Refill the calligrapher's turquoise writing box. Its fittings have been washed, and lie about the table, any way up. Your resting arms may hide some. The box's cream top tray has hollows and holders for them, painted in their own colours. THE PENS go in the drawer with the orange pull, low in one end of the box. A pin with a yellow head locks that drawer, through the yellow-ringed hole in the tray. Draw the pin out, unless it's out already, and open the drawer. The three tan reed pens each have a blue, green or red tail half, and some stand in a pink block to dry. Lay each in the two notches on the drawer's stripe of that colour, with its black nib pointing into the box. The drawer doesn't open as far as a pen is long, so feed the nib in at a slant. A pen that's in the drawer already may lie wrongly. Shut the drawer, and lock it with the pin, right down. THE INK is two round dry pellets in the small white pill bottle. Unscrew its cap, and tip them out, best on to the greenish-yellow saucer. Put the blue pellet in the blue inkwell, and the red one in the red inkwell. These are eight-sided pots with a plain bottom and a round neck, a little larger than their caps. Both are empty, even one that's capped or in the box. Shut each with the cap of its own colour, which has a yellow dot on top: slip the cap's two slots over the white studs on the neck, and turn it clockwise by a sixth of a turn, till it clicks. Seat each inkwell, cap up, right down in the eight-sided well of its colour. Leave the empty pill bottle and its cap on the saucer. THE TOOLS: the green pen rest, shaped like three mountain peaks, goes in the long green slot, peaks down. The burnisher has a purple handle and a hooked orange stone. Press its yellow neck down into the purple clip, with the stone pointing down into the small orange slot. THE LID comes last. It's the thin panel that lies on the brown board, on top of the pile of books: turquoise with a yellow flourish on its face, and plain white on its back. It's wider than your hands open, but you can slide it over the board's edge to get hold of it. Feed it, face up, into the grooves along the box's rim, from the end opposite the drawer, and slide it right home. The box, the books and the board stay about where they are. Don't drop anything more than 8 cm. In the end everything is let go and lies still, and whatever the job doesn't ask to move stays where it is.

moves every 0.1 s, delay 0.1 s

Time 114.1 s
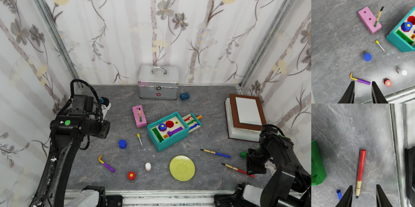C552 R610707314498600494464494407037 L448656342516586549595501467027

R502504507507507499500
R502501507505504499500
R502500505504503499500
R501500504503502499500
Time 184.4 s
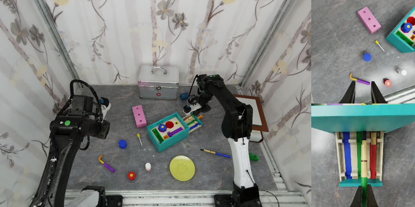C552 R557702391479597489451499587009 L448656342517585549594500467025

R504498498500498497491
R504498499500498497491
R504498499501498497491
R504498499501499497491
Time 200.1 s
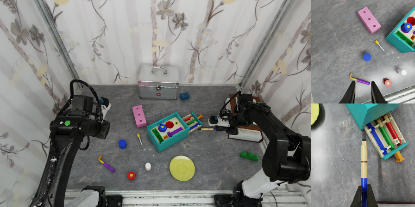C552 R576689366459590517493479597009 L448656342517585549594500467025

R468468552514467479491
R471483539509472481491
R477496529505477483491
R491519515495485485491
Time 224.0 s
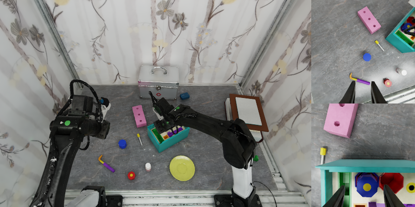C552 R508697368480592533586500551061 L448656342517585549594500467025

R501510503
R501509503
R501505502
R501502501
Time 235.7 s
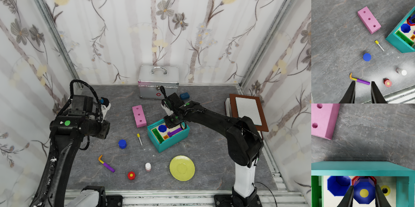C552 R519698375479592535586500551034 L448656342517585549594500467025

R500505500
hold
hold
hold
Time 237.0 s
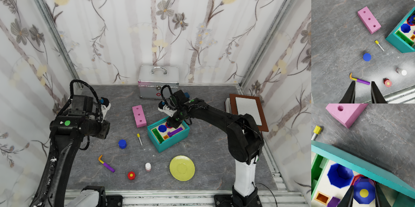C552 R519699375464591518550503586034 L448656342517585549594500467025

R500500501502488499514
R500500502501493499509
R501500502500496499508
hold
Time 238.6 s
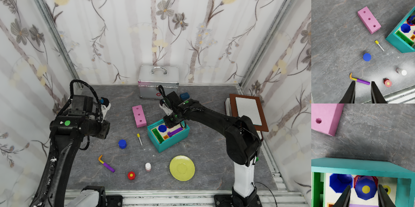C552 R518697375483593533588499548043 L448656342517585549594500467025

R504492504503516502500
R503492503503509501500
R501493502503506501500
R501493501502504501500
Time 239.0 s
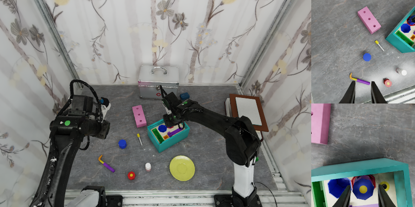C552 R519697376486592536593500537043 L448656342517585549594500467025

R500493500502503501500
R499493500
R499494500
R499494500
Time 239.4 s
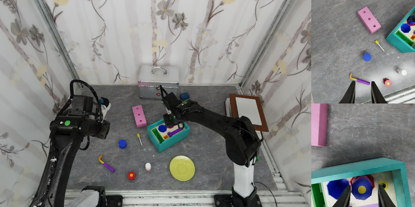C552 R519697376487592537594500534043 L448656342517585549594500467025

R499494500
R499496500
hold
hold
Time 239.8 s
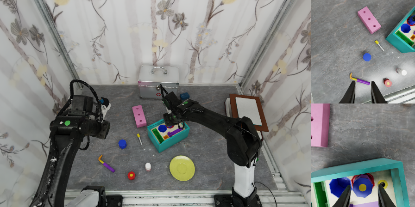C552 R519695376486591538594500534043 L448656342517585549594500467025

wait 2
R497505499499499499509
R495508499498498499509
R496513498498499498506
R499519498497499498500
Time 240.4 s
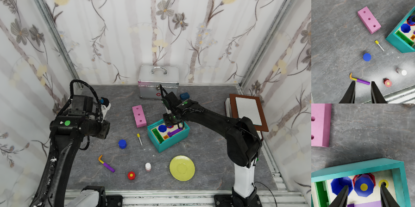C552 R518695376485591538594500535051 L448656342517585549594500467025

R501520498497500498500
R502520499497500498500
R503520499497500497500
R503521498496500497500
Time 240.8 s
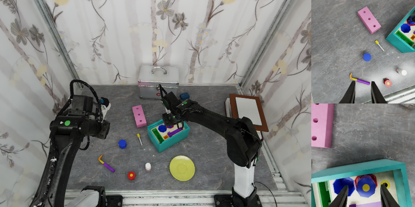C552 R518694376485591539594501535051 L448656342517585549594500467025

R503521497496500497500
R503521497496500497500
R503519497496500497500
R503514498497500498500
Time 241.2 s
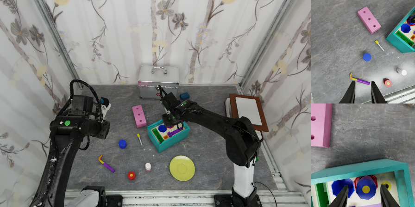C552 R518698375487592537594500535051 L448656342517585549594500467025

R502506499
hold
R500498501
R500498501
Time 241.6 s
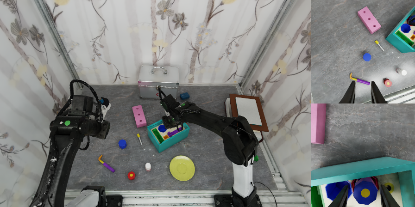C552 R518700375487593535594499535051 L448656342517585549594500467025

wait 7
R499499500500500500460
R499498500500500500460
R499498500500500500465
R500499500500500500465
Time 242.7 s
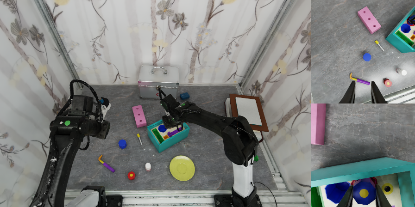C552 R519700375488593536594499535035 L448656342517585549594500467025

R500499500500500500465
R500499499500491501490
R499500498499483501490
R498500497499476501490
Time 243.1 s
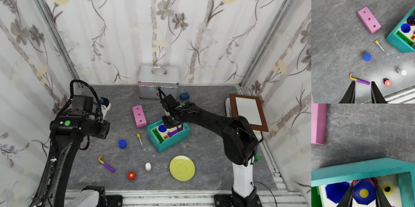C552 R519700375486593535592499540035 L448656342517585549594500467025

R498500496499472501490
R498500497500471500490
R498499498501472500490
R498500498502475500490
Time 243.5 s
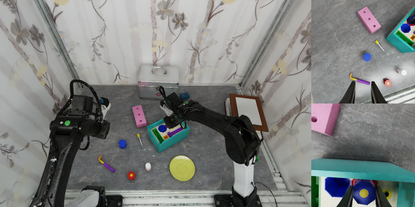C552 R519700375478593529579500561035 L448656342517585549594500467025

R498500498502479500490
R498500498501485500490
R498500498501491500490
R498500498501494500490
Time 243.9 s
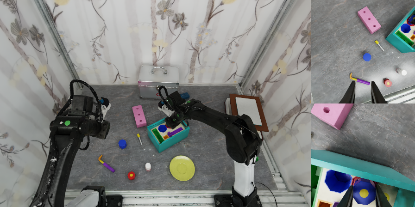C552 R519700375474593526569499573035 L448656342517585549594500467025

R499500498500497501490
R499500499
R499500498
R499500498
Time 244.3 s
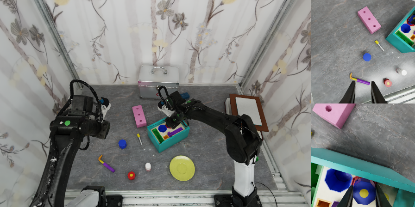C552 R519700375474593526567499574035 L448656342517585549594500467025

R499500498
hold
hold
hold
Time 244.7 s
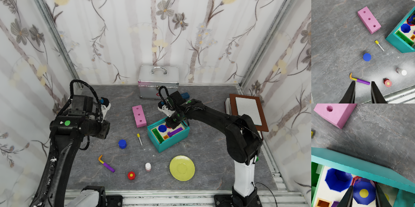C552 R519700375473593526567499574035 L448656342517585549594500467025

hold
R500495500
R499490500
R500488499
R501485499
R502479499
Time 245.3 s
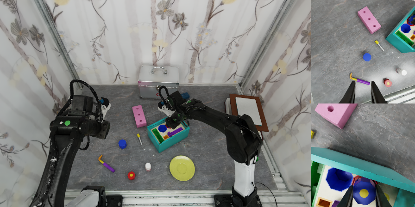C552 R519699375472593525567500575035 L448656342517585549594500467025

R501474500
R501468500
R501465500
R500465501
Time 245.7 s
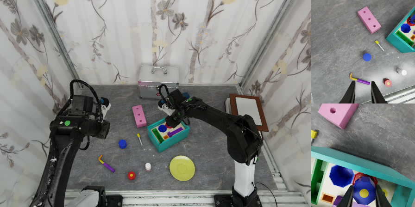C552 R519694374472593524567500575035 L448656342517585549594500467025

R501467502
R501476502
R502482501
R502487501
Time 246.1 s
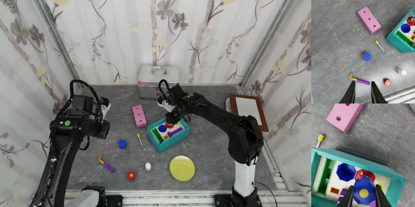C552 R518690375472593524566501575035 L448656342517585549594500467025

R502488502
R500487503503502500490
R500487504503502500490
R500488504503502500490
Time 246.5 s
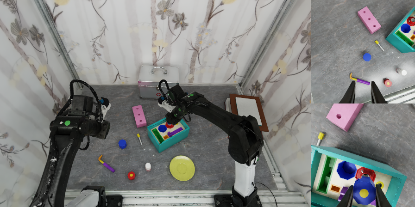C552 R519690374473593523566501575035 L448656342517585549594500467025

R501490504
R501494502
hold
hold
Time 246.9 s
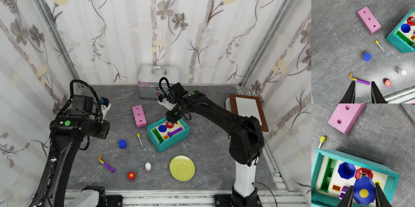C552 R519686375473593526567499574035 L448656342517585549594500467025

R500502500
hold
hold
R499502499
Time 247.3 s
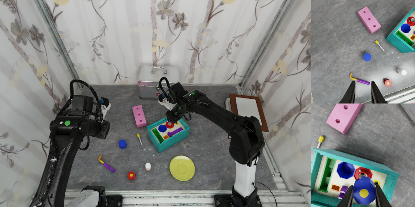C552 R519686375473593526568499574035 L448656342517585549594500467025

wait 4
R501499501
R502497501
R507492505499504500490
R513486509499507500490
R532487519499517500490
R551494527498527499490
R572506532497537499490
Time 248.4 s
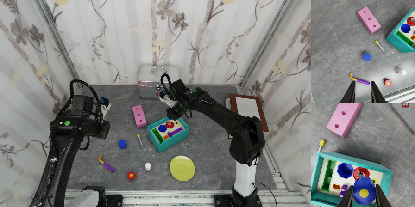C552 R524683379475592529575500566035 L448656342517585549594500467025

R582512534497542499490
R579527527498541499490
R572540522499539499490
R558554515500532500490
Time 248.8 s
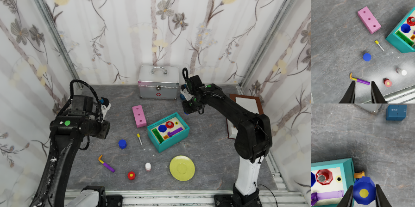C552 R549690389490594532596500529035 L448656342517585549594500467025

R547560512502527500490
R531553510504519501490
R520546510505513501490
R511533512505508501490
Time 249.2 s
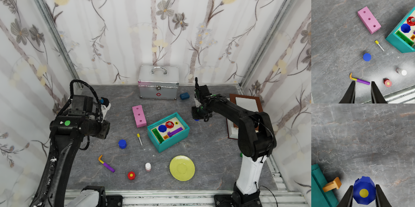C552 R560705389497594533600500508035 L448656342517585549594500467025

R508527510503505500490
R508521507501504499490
R508518503500503499490
R508517500498503498490
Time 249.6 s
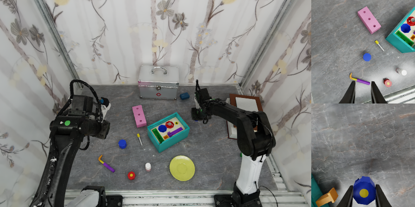C552 R560708392496592538600502506035 L448656342517585549594500467025

R508517499497502498490
R509517498497502498490
R508517498497502498490
R508515498497502498490
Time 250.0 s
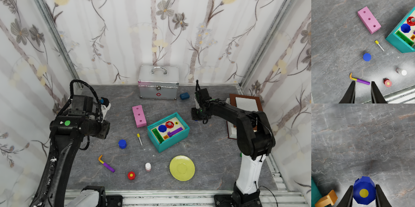C552 R561709392497593537600501504035 L448656342517585549594500467025

R505510498
R502504499
hold
hold
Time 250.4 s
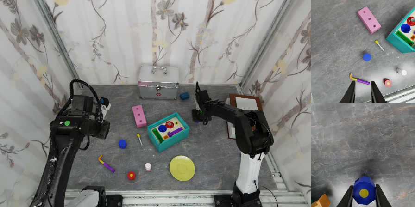C552 R562712391499593536600500503035 L448656342517585549594500467025

hold
R500503500
R500505500501499500490
R500508499
R500509500502499501490
R500505502
R499502503
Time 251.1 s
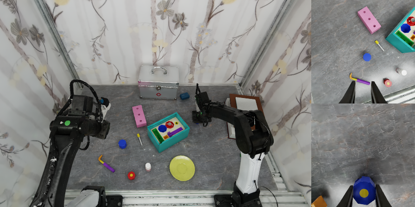C552 R563715390499593536600500503035 L448656342517585549594500467025

R498499504
R498499502
R498499501
hold
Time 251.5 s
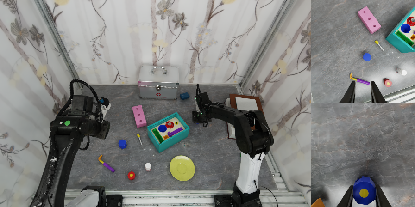C552 R563715391499593537600500503035 L448656342517585549594500467025

hold
R499500500500499500520
R499500500500499500520
R499500500499499500518
hold
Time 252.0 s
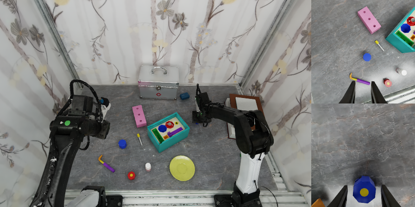C552 R563715391499593538600500503053 L448656342517585549594500467025

hold
hold
R499497499 L501509504498496501540
R500494498 L503518508496492501540
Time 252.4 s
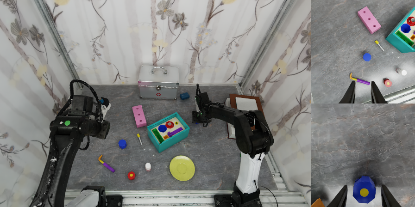C552 R563715391499593537600500504053 L448656342517585549595500468042

R499486496 L506542515494480503526
R499478494 L510562521493470505505
R499469493 L512573520498461506500
R499461493503500501500 L511572521506454508500
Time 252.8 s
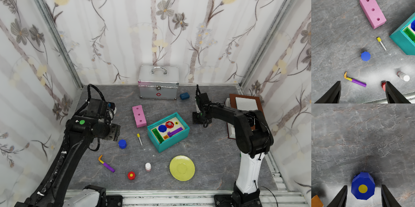C552 R564715388500594533600499504053 L453674344505591540599502483068

R498460495505500501500 L508562516518452507500
R498465497505501502500 L507554514526451506500
R498476499503501501500 L503544509532456502500
R498483499 L501536508534462500500
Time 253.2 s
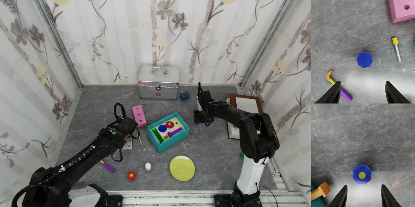C552 R564708387499594535600499504053 L459697343480586546597512520068

R497485500 L497522508530471498500
R497485502503500501500 L495511509525478498500
R497485503504500501500 L495500510518485498500
R496485503504500501500 L494497507512491500500
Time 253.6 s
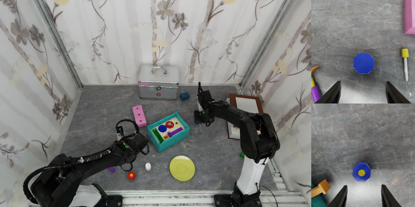C552 R564708386500594534600499504053 L459704344470575559590502543068

R497485503504500501500 L494498504507494502500
R497487503503500501500 L493500501504497503500
R498492502 L492501499502498504500
L492502498501498505500
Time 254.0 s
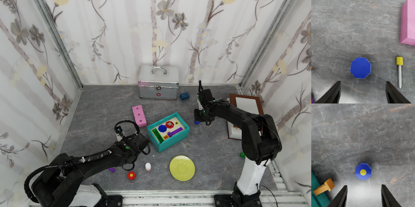C552 R563704388498593538600500504053 L459704345470573561589499545068

R500503498 L493501498501498504500
R500503498 L496501498500499503500
R501503499 L497500498
R501503499 L498501498
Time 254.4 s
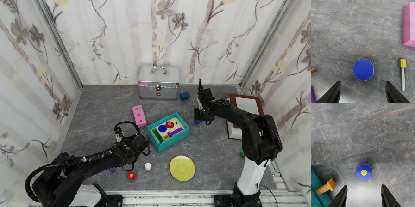C552 R563704387498593537600500504053 L458704345467571562589500547068

R501503499 L498501498
R501503499 L499501499
R501503499
R501503499
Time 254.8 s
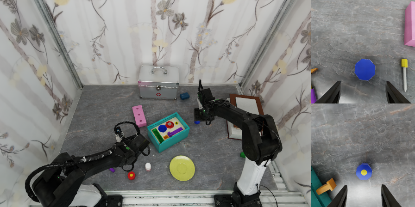C552 R563704387498593537600500504053 L458704344466571562588501547068

R501503499
R501502499 L498508508500505500500
R501502499 L496516516501510500500
R501502499 L496520520501510499500
R501502499 L500517523501508497500
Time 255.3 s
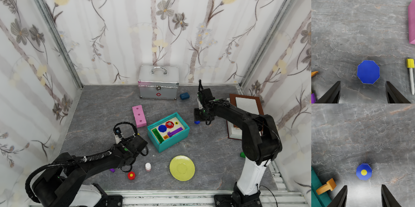C552 R563704387498593537600500504053 L454709346466571562590506543068

R501502499 L509509522503507496500
R501502499 L509508517502505496500
R501502499 L509503512502504496500
R501502499 L508500509502503496500
